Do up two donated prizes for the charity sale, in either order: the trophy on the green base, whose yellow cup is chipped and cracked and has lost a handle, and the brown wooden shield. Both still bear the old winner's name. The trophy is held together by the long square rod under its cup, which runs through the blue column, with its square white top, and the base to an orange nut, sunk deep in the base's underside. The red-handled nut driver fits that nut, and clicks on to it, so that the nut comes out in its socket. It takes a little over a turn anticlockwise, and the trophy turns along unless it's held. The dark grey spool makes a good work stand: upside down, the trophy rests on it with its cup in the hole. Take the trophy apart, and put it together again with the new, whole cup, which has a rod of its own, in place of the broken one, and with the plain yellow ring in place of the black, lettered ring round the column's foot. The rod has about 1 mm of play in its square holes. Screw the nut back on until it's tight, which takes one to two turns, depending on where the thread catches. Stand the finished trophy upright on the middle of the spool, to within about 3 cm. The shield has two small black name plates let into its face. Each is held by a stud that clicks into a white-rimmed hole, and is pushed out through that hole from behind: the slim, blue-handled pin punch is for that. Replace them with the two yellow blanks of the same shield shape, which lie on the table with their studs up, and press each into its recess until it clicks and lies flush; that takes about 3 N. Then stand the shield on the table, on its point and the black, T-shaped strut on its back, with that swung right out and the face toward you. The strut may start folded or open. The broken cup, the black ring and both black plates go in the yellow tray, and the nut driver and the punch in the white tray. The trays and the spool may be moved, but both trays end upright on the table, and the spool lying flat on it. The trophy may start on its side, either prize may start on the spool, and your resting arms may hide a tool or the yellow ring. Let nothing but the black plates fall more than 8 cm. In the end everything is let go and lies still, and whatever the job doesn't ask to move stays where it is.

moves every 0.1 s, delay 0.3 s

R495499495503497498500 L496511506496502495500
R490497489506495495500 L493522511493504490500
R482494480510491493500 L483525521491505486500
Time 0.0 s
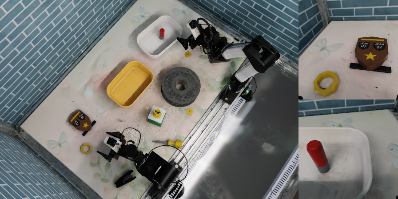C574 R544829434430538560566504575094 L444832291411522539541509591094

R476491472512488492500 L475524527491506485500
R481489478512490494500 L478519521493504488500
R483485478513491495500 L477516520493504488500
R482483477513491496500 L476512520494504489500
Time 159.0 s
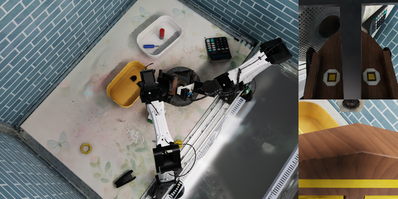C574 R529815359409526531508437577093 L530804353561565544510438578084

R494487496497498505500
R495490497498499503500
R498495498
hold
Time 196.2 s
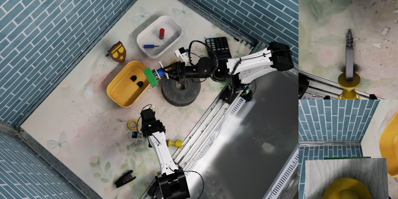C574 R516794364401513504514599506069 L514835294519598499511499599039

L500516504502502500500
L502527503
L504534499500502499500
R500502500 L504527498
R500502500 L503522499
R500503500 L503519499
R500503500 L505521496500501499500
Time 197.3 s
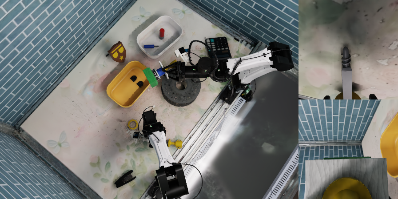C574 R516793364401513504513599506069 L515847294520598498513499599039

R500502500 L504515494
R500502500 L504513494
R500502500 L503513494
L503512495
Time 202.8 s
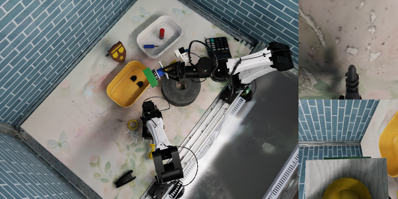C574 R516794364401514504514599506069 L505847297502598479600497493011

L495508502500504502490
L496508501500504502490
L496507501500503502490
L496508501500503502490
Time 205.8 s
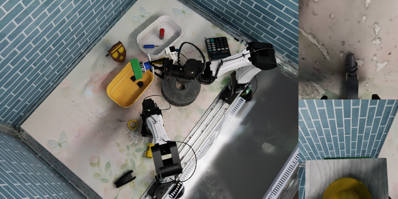C574 R498790371403500523499600495069 L503847301498598479599499487065

R484479512486511524490 L493484536522477497500
R489483510487510522490 L491482539524476497500
R492486508488508520490 L490479541526476496500
R495489506489506517490 L489476543527476496500
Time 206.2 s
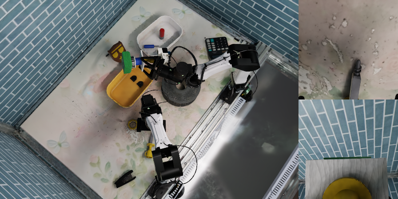C574 R489789375407488535483598487069 L502842308500599490600500499091

R496492504491504515490 L488474543528476495500
R498492502493503511490 L487470544528476495500
R498494500495501509490 L486468545529477494500
R499495498496500506490 L485464545530477493500
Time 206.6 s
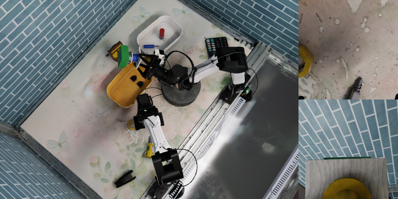C574 R486788379415478547465592480069 L499839317502599510597496523091

R499496496497499504490 L483461545530478493500
R498498495498498502490 L483457544531479493500
R498499495499498502490 L482454544532480493500
R498499495 L481450543532481492500
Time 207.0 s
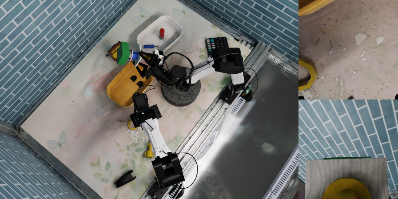C574 R486786380418474551459588478069 L496833325502596529590485542091

R498500495 L481447542533482492500
R498501496 L480443540533483492500
R498501497 L480438540534484492500
R498500499 L479434537534485492500
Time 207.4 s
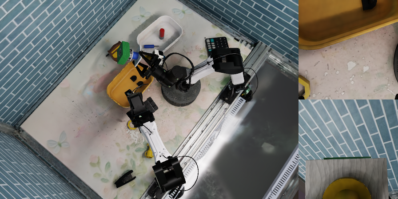C574 R486786380418473550457587477069 L491826334501587548578469554091

R499500499 L479431535535486493500
L479428532535488493500
L480426529535489494500
L480424526534491494500
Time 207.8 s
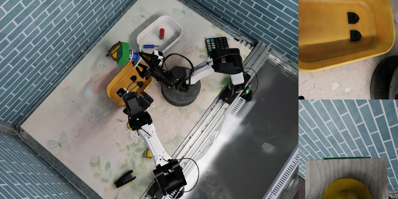C574 R486786379418473550457587476069 L486816341498576565565451558091

L481422524534492495500
L482419523535493495500
L487430518529496498500
L489431516529497499500
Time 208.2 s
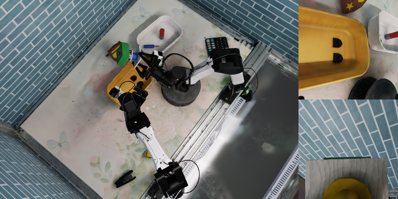C574 R486786379417473549457587476069 L481805347495561579553435554091

L492438512525498500500
L491437512526498500500
L492437511525499501500
L492437511525499501500
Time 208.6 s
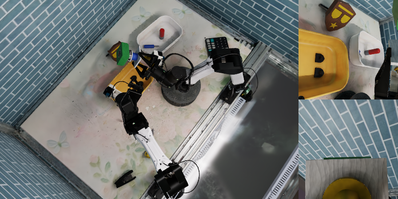C574 R485786379417473549457587476069 L478797351493549587544424547091

L494442509522500503500
L495446510521500503500
L496450510520501504500
L496452510519501504500
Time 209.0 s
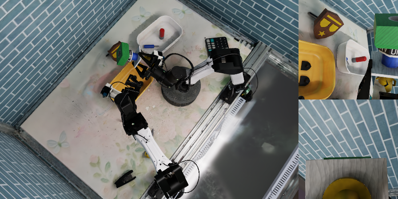C574 R485786379417473549457587476069 L476791353492541591540418541091

L496454511518501504500
L496458509516501504500
L497463511515502504500
L498467512514502504500
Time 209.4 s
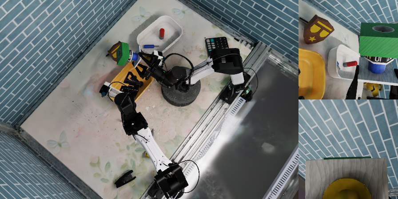C574 R485786379417473549457587476069 L476786355491534594538414535091

L499469512513502505500
L500469510513502505500
L499467507513502505500
L500466507513502506500
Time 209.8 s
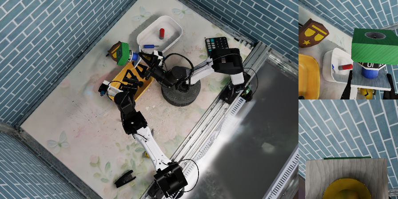C574 R485786379417473549457587476069 L475785357491532594536413533091

L500467506512502506500
L500468506512502506500
L500471505511502505500
L501476504509502504500
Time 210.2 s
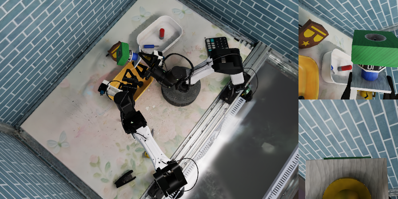C574 R485786379417473549457587476069 L474784357490530595536412532091

L500483503507501503500
L500488501505501503500
L500493500503500502500
L500497499
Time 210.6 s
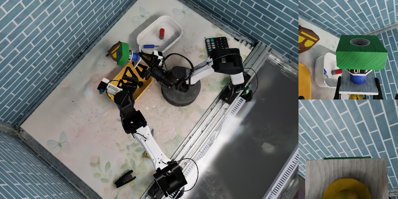C574 R485786379417473549457587476069 L474779359491523597540412525091

hold
hold
hold
hold
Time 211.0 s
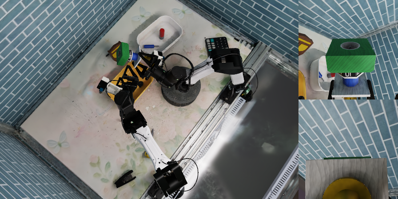C574 R485786379417473549457587476069 L474777359491520598541412522091

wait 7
L500502499
L500503500
L500503500
L500503500
L498505508
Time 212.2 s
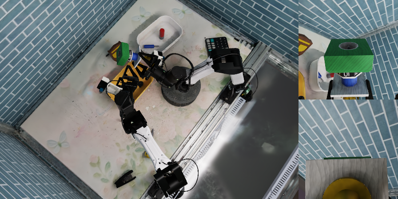C574 R485786379417473549457587476069 L474776359491520598541412522091

L497505516
L496507526
L494508534
L494505528
L493500524
L493495522
L494493524503499501500
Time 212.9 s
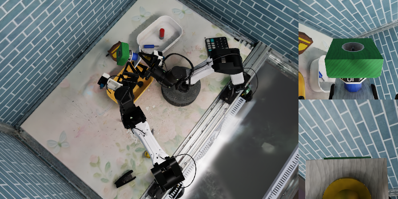C574 R485786379417473549457587476069 L475781365493523597540412524091

L495497524
L495499519
L495499517
L495498516
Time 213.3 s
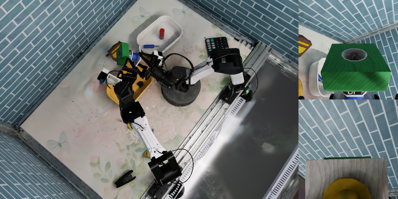C574 R485786379417473549457587476069 L474780369492523597541412524091

L495497517
L496498515
L495498515
L495498516
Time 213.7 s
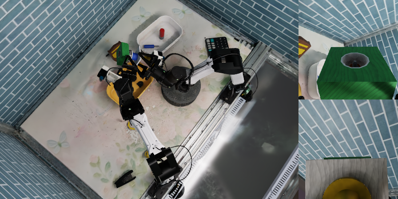C574 R485786379417473549457587476069 L473781373492523597541412524091

L496497515
L497498512
L497498510
L496497510
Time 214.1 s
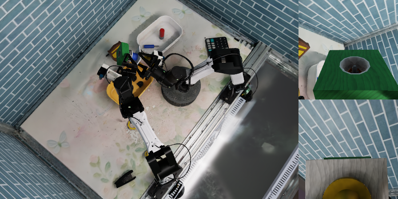C574 R485786379417473549457587476069 L473781375492523597541412524091

L496497509
L496497509
L497498508502499500460
L498499505501499500460
L499498502501500501460
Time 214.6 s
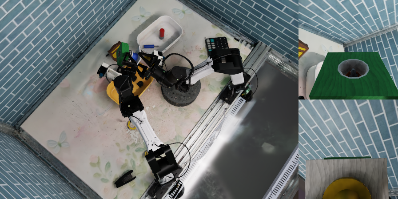C574 R485786379417473549457587476069 L473781376492522597541412524091

L499499501501500500460
L499499500501500500460
L499499500501500500460
hold
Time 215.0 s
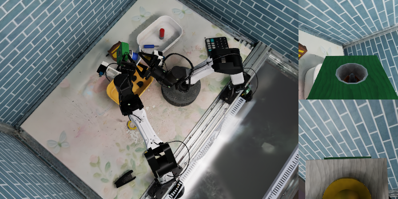C574 R486786379417473550458588477069 L472781377492522597541412523072

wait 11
R500500499500499500520
R499500499500499500520
R499500498500499500518
R499504502
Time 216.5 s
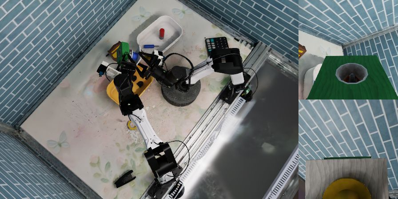C574 R486786379418473550457587477070 L473781377492521597541412523072

R499506504499502497500 L501497499
R499506504499502497500 L501497499
R499506504500502497500 L501497499
R499506504500502497500 L500497498
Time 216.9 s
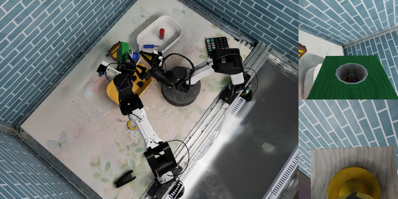C574 R486785378417471548455586476088 L472782378492522597541412523072

R500505504500502497500 L492497500498499500490
R500504504 L485497502496498498490
R500502503 L476488506496496498490
L466478509498495499490
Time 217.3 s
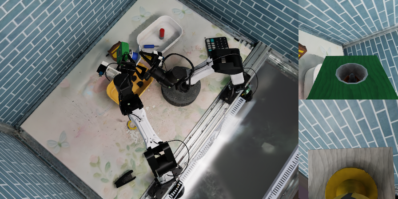C574 R485786378417472548457587476088 L472782378492522597541412523072

L466476508499495500490
R501498500 L463479506500494500490
R501498500 L461485505499494500490
R501498500 L461490505498494499490
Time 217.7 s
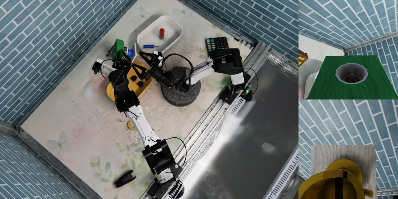C574 R485787378417474549458588476088 L464776380488522597539412525072

R511498498500502502500 L462504503497494499490
R520499496500504503500 L465516501497495499490
R529505489501503500500 L476524499498496499490
R533509480503501498500 L484526499
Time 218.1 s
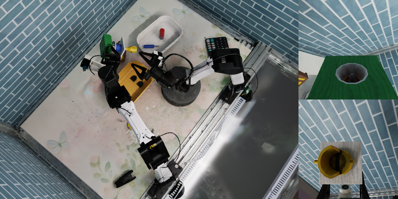C574 R486786379417474549458588476088 L452772382482520596539412526072

R523507485509501492500 L492518499
R512504496514502488500 L496513500
R502503508518503484500 L497504500
R497509512521503480500 L496501500
